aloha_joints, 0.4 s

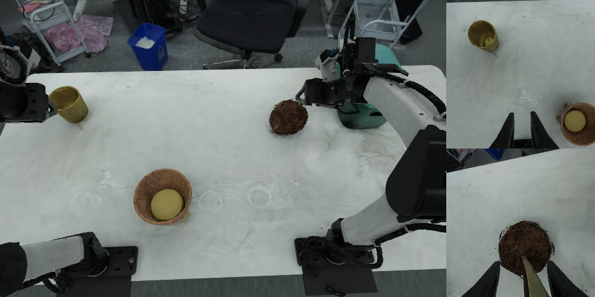R joints -4 94 73 -40 -21 2, 406 -278 143, 48 32 -82, 8 -94 -33, 56. L joints 11 77 97 -84 6 11, 274 343 295, 45 -3 -89, -3 -100 2, 19. Camera -59 -8 728, 46 -3 -89, -4 -100 1
[0.191, 1.338, 1.687, -1.462, 0.111, 0.188, 0.21, -0.065, 1.646, 1.279, -0.695, -0.360, 0.036, 0.60]

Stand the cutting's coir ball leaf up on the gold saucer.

[0.191, 1.338, 1.687, -1.462, 0.111, 0.188, 0.22, -0.066, 1.646, 1.280, -0.696, -0.362, 0.031, 0.14]
